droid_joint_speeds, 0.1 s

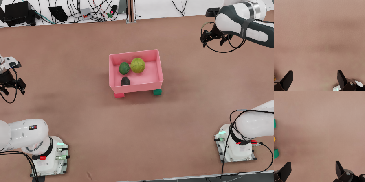R joints 19 -21 -4 -133 0 112 16, 418 -408 328, 0 0 -100, 2 -100 0, 89. L joints 8 -14 16 -149 14 117 14, 290 700 167, -32 1 -95, 0 -100 -2, 88. Camera -216 18 1115, 45 -1 -89, -7 -100 -2

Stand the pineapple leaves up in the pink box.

[0.00, 0.00, 0.00, 0.00, 0.00, 0.00, 0.00, 0.00, 0.25, 0.44, 0.28, 0.39, 0.13, 0.01, 0.50, 0.00]
